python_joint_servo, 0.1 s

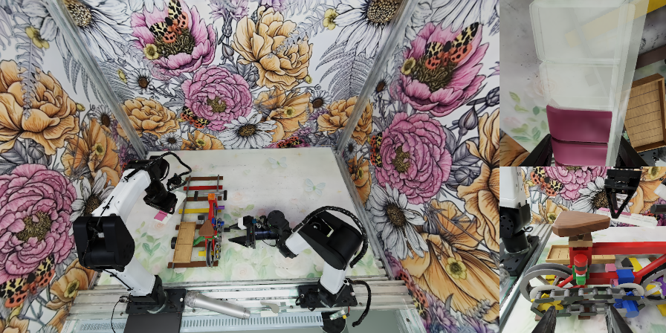R joints 41 104 24 71 -47 -5, 197 37 126, 1 99 -11, 100 -1 0, 45. L joints -1 99 84 -80 -1 24, 296 301 144, -7 1 -100, -41 -91 2, 53. Camera -98 -26 885, 63 -1 -77, -3 -100 0
right.servo_j([0.724, 1.814, 0.422, 1.242, -0.826, -0.094])
right.gripper.move(0.045)
left.servo_j([-0.015, 1.731, 1.473, -1.395, -0.011, 0.417])
left.gripper.move(0.053)

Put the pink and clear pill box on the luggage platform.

left.servo_j([-0.200, 1.471, 1.212, -1.346, -0.040, -0.144])
left.gripper.move(0.012)
